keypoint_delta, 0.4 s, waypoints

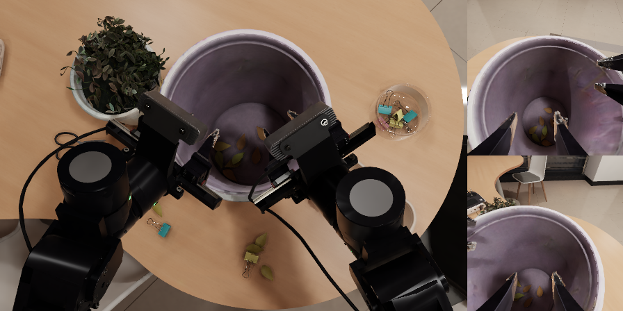R 19 555 113, -51 42 75, 83 1 56, 37. L -91 549 112, 50 55 67, 81 -1 -59, 38. Camera 857, -8 99 14, 100 8 0

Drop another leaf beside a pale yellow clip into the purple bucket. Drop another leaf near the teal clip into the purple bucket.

R506487438510533487519533489 L477491455476519510456526494
